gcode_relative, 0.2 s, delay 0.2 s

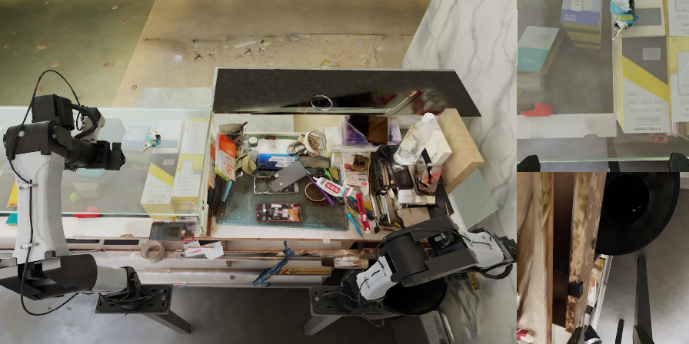R 96 -568 71, 25 -1 -97, -95 -19 -25, 36. L 281 354 322, 47 -1 -88, -1 -100 1, 92. Camera -173 -45 938, 56 0 -83, 1 -100 1

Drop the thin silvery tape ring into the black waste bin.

T1 G91 G1 X22.7 Y18.5 Z26.2 A-3.8 B0.3 C6.7 S35.6
